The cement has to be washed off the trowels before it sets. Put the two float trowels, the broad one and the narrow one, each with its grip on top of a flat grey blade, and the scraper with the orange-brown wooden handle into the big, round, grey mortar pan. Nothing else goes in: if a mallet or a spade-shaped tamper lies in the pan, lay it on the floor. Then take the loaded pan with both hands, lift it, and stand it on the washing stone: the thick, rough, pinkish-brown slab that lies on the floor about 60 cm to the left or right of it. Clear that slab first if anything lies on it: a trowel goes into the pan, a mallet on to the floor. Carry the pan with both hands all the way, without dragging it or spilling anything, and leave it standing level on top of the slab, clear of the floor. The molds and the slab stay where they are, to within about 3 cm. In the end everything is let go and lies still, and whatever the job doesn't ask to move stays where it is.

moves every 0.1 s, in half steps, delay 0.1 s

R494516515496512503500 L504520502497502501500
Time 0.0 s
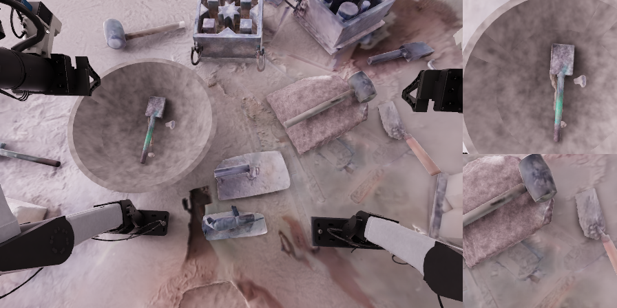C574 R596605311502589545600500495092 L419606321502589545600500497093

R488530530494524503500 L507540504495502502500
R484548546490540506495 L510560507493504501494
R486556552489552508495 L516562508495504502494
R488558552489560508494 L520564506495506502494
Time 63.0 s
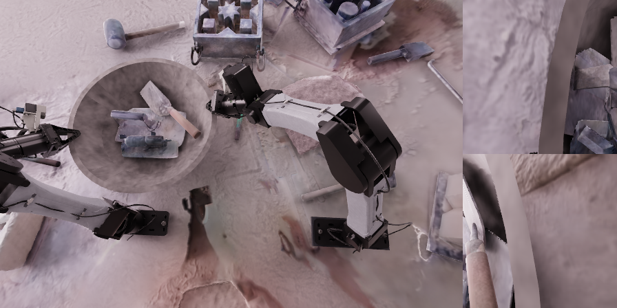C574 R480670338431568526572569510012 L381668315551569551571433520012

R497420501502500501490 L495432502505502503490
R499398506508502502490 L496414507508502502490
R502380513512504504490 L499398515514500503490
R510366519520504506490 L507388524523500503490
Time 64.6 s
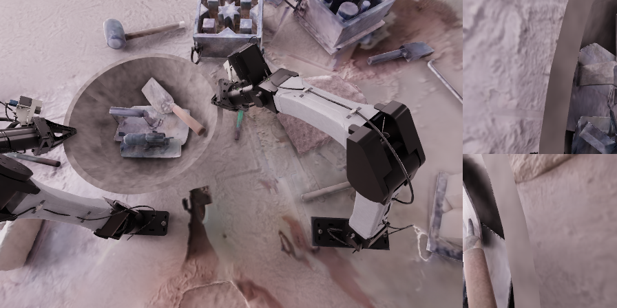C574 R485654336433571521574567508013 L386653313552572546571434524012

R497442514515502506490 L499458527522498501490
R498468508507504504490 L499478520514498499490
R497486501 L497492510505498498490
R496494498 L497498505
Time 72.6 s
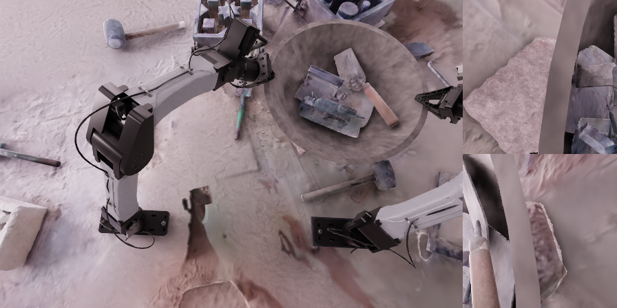C574 R629652334446563556569571487012 L529651353568568529573433487012

R493504501495502504490 L490522506501498507490
R493504501495502504490 L490522506501498507490
R495504502495502504490 L489522508501498507490
R495504502495502504490 L490520506501498507490
R495504502495502504490 L490520506501498507490
R495504502495502504490 L490520506501498507490
R495504502 L490520506501498507490
R495504502 L490520506501498507490
R495504502 L490520506501498507490
R495504502495502504540 L490520506501498507540
R495504502495502504540 L490520506501498507540
R499506497496498498540 L490520502492492502540
R507508490496496486526 L496518495481488497526
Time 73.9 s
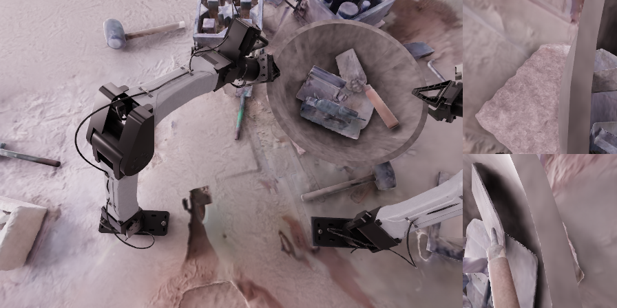C574 R627651336442558557562577485058 L528652354565569533576439476058

R510510490497496485518 L498514495479488493518
R512510490497496485506 L500506496480488491505
R510510490497496485500 L500502496481488492500
R509506491498496487500 L501498498484488492500
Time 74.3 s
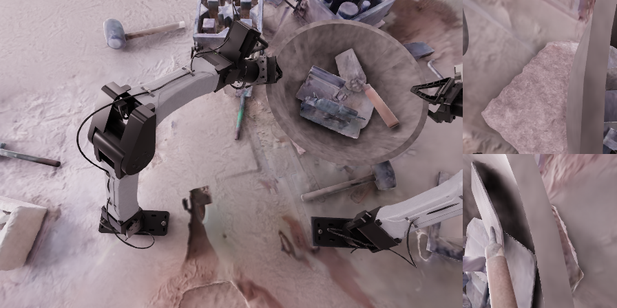C574 R627652336443560556564575485076 L528654354564570532577439480076

R507502495498498490500 L503496499489490492500
R514488487 L491482495492494494500
R520474479 L478472490496496495500
R530458473 L466456484
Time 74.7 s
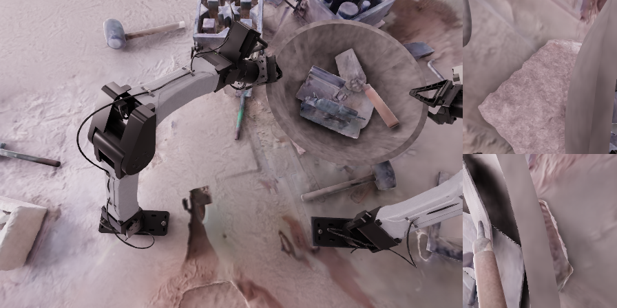C574 R627652333443563553566574484076 L527655353564571530576437486076

R546446473507502495500 L457434479
R551436473508500493500 L451400485506500492500
R548434474508500493500 L450382487509500491500
R544444478508498493500 L455392487511500492500
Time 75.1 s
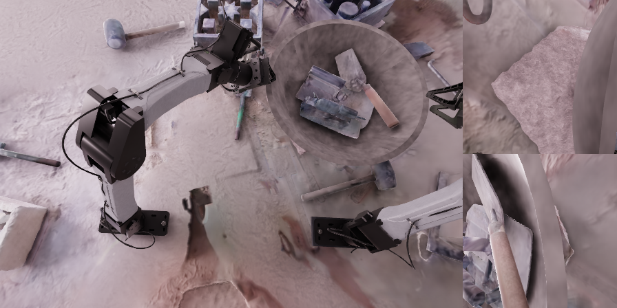C574 R633642327444563554567573484076 L521649349563573528577437490076

R537458481506498497500 L464406487510502494500
R526480489 L475434491509504496500
R519498499 L484452496509504496500
R510504503 L490456502512504495500
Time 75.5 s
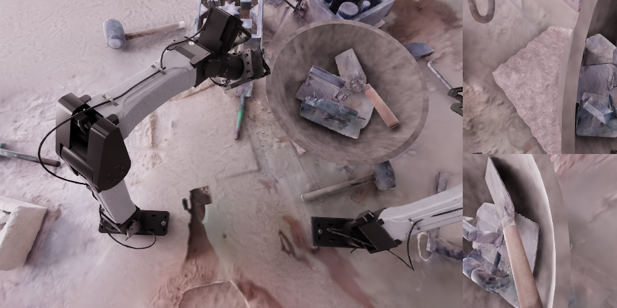C574 R637636325445563555568572487076 L517642347563572528577436490076

R508506502 L493458501511502497500
R508504502 L490458502511502497500
R507504504 L490458502511502497500
R508502502 L492462502511502497500
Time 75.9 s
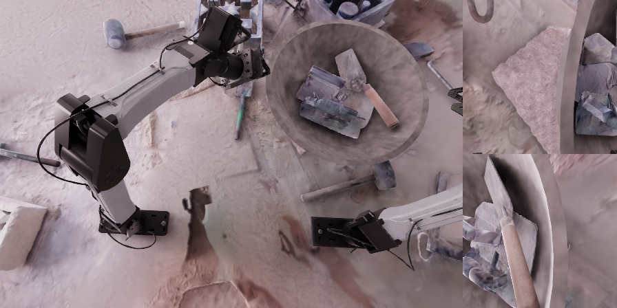C574 R637636325445563555569572487076 L517640347564571528576436489076

R506500501 L495474502508502498500
L499492502
hold
L500504500
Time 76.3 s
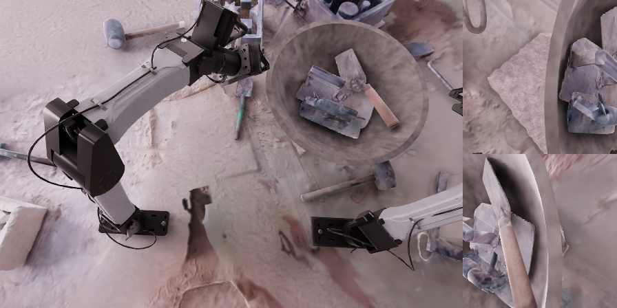C574 R638637325445563555568572487076 L516636347565570530575436486076

hold
hold
hold
hold
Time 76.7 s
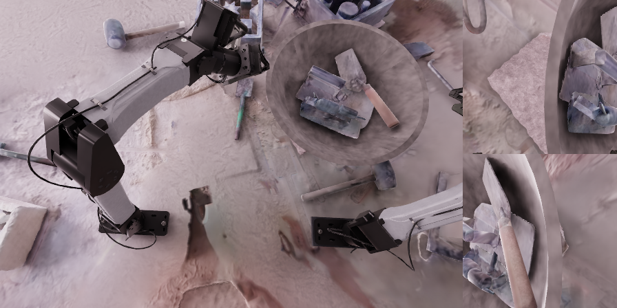C574 R638637325445563555568572487076 L516636347565570530575436486076

hold
hold
hold
hold
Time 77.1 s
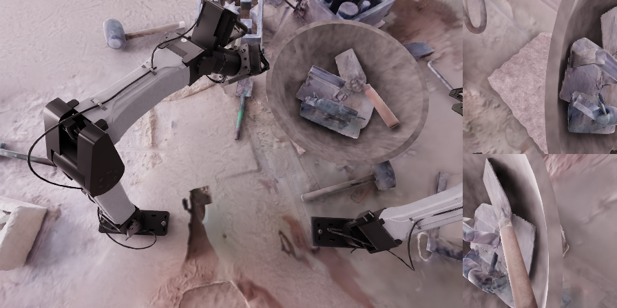C574 R638636325445562555568572487076 L516637347565570530575436486076

hold
hold
hold
hold
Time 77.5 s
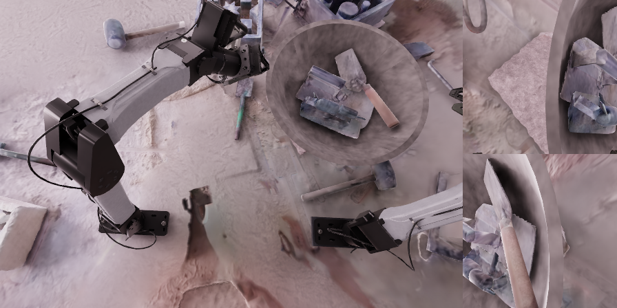C574 R638636325445562555568572487076 L516637347565570530575436486076

done
